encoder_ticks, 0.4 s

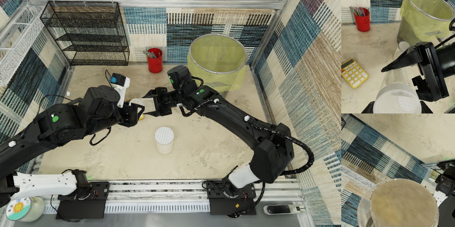R joints 40 86 74 -25 -38 119, 258 41 261, 9 87 -49, -84 -20 -51, 52. L joints -59 64 76 -52 -19 -32, 212 68 322, 65 -46 -61, -40 -88 24, 55. Camera -129 -45 842, 52 -1 -85, -1 -100 1
2507,3028,2885,1765,1620,3398,52,1382,2775,2916,1461,1834,1685,55

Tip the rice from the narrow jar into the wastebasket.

2507,3028,2885,1766,1622,3398,11,1358,2803,2952,1421,1778,1404,15
